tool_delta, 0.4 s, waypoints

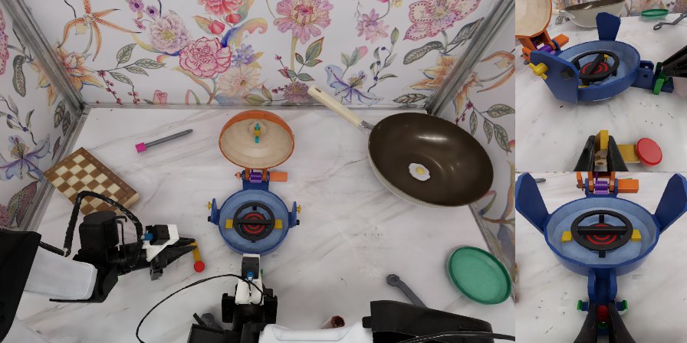R -4 654 193, 3 46 88, 100 0 -4, 11. L -143 654 262, 89 30 34, 32 11 -94, 12. Camera 696, 1 81 58, 100 -1 0

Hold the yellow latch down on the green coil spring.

R500500500500500500489 L507498502499506506488
